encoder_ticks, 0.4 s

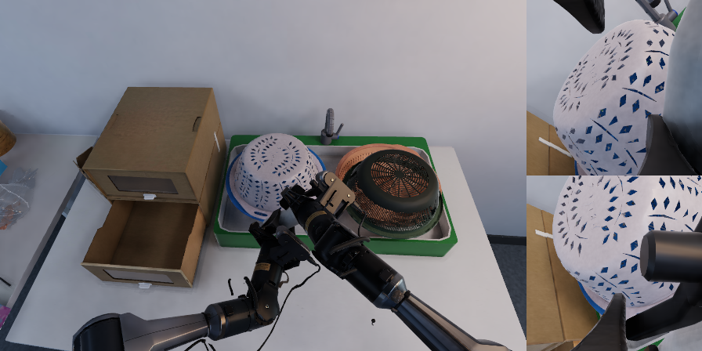R joints 46 88 -89 -32 47 96, 372 -15 297, 75 25 -61, -28 -72 -63, 67. L joints -63 92 -54 -72 -54 100, 356 28 239, 97 -16 -17, -23 -66 -72, 40. Camera -6 -2 889, 60 11 -79, 9 -99 -6
2573,3053,1030,1683,2579,3135,67,1327,3099,1436,1224,1437,3191,40

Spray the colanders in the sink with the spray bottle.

2571,3053,1031,1683,2575,3136,65,1328,3099,1435,1224,1437,3191,75
